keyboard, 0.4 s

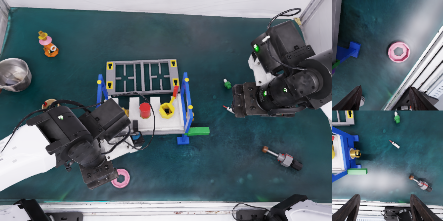R 221 499 262, -4 96 28, 100 3 3, 75. L -130 617 152, 5 100 4, 41 2 -91, 66. Camera 724, 4 90 44, 100 -5 0

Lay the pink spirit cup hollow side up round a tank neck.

R> d44 w10 i2 e1 L> d22 f27 s8 k1 e7 j2
